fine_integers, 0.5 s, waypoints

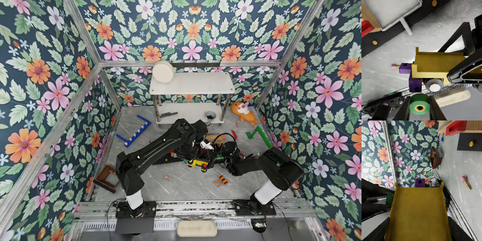R 200 -9 163, -10 99 -5, 1 -5 -100, 68. L 191 48 219, -1 -5 -100, -39 -92 5, 25. Camera -125 84 908, 63 -1 -78, -2 -100 0
20025,-914,16286,-16238,-827,715,6797,19112,4798,21906,30315,-6148,35,2516

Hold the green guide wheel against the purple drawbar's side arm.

19134,-952,15886,-16282,-824,996,5149,19115,4796,21908,30319,-6176,14,888
